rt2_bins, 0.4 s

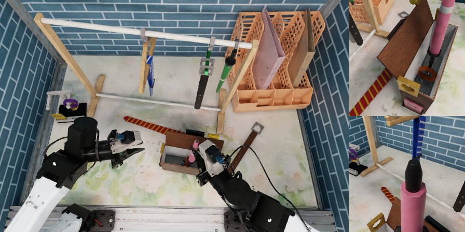R 207 -79 308, 80 55 -23, 57 -82 0, 14. L 226 93 251, 24 -84 -49, -96 -28 -1, 20. Camera 53 -17 922, 38 0 -92, 1 -100 0

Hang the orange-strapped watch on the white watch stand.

0 128 128 129 128 128 128 255 128 128 128 128 128 128 200
